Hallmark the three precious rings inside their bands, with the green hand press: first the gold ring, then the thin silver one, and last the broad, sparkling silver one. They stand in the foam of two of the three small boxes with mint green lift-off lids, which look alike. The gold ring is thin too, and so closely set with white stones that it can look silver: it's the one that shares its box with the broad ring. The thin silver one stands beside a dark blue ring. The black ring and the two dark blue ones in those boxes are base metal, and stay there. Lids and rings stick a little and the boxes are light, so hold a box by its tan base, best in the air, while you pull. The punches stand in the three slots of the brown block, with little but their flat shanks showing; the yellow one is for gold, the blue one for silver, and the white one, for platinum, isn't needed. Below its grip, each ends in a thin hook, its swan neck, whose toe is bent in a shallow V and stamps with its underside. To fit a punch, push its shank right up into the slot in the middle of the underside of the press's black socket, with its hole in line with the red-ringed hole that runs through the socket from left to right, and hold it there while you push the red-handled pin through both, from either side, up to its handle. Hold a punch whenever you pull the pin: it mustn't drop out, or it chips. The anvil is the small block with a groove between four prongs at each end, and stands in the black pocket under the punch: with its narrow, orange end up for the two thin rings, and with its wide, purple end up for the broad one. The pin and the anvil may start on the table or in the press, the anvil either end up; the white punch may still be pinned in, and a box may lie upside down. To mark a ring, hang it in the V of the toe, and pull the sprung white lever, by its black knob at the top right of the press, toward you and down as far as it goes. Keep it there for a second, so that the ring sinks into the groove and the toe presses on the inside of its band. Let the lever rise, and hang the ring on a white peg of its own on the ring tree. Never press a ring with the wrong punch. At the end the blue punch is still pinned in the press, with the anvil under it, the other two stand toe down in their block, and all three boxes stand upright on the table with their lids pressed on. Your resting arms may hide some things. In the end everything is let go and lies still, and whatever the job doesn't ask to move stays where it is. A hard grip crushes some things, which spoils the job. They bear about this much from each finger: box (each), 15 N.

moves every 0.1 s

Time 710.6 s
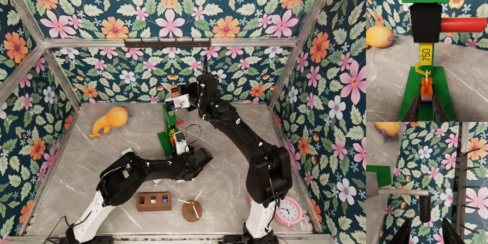C551 R497646404442533574488406533040 L493701379466525591594498535018

hold
hold
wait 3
L497497508
L495495515
L494496518
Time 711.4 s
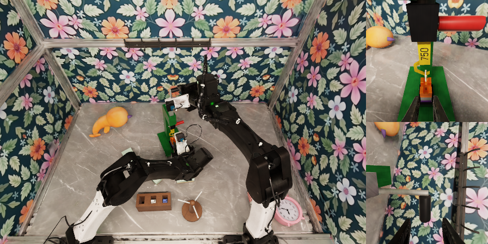C551 R497646404442533574488406533040 L493701379467525591594498535018

L494497520
L493501520
L494504518
L498505513
L500506509498502499500
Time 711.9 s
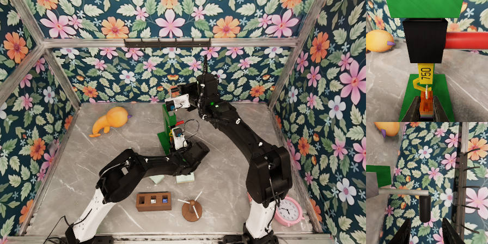C551 R497646404442533574488406533040 L490699385465523591593498537018

L500506505498503499500
L501506504498502499500
L500505504498502499500
L499506504498502499500
L499505503
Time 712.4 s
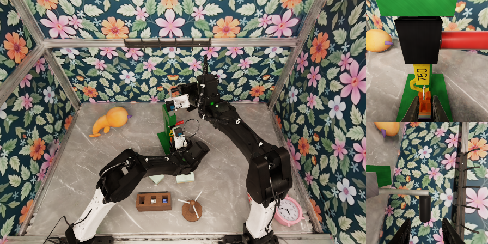C551 R497646404442533574488406533040 L491700385466524591594497535018

L498505502
L498504501
hold
hold
hold
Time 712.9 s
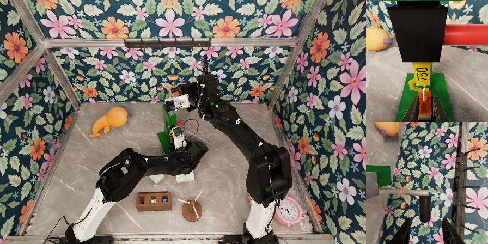C551 R497646404442533574488406533040 L491701386467525591594497534018

hold
L499499500500500501495
L500499500500500501495
L500499500500500500492
L500499500500500500493
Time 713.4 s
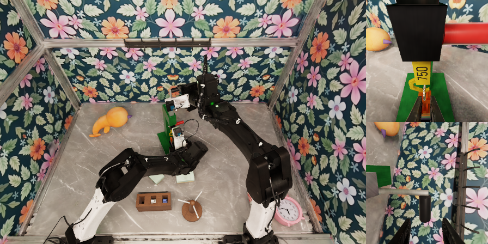C551 R497646404442533574488406533040 L491701386467525591594498534009

L500499500500500500495
L500499500500500500495
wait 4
L500499500500500500505
hold
hold
hold
L500496500
L499492500
L499492500
L500492500
L500492499
L500492499
L500492499
L500492499
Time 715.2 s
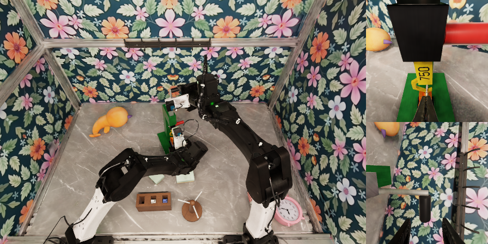C551 R497646404442533574488406533040 L490701386467525591594498534001

L500493499
L501493500
L501493500
L502493501
L502493501
